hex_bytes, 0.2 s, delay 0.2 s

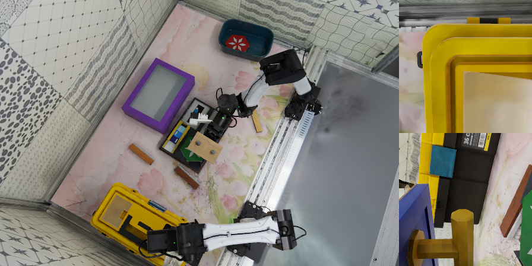R 20 1081 298, -54 12 -84, -11 97 21, 11. L -65 978 -68, -15 96 -22, -88 -3 48, 87. Camera 1189, 0 95 31, 100 0 0

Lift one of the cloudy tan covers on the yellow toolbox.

800800800800800800FFF8107A77E080580B7F7001
